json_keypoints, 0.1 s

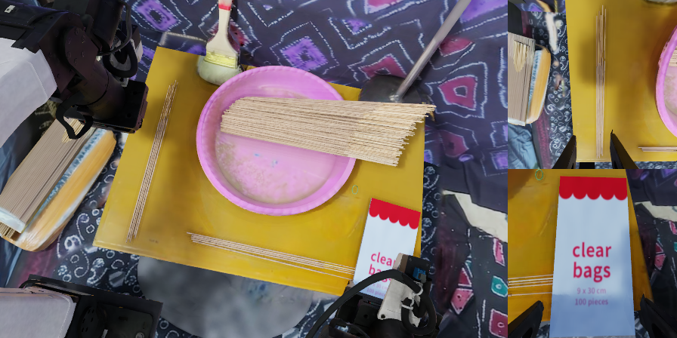R 130 -131 26, 58 -6 -81, -9 -100 1, 91. L 303 301 121, 14 -1 -99, 1 -100 1, 30. Camera 85 60 675, 31 6 -95, 20 -98 0
{"right": {"points": [59.8, -123.5, 123.6, 135.0, -75.5, 26.1, 124.7, -186.0, 26.8]}, "left": {"points": [286.9, 302.4, 240.3, 303.4, 276.2, 121.7, 302.9, 325.8, 121.1]}}

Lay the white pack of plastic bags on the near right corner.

{"right": {"points": [59.0, -125.0, 128.5, 135.9, -74.0, 33.5, 125.4, -185.2, 31.1]}, "left": {"points": [286.8, 302.4, 240.3, 303.4, 276.0, 121.8, 302.9, 326.0, 121.1]}}
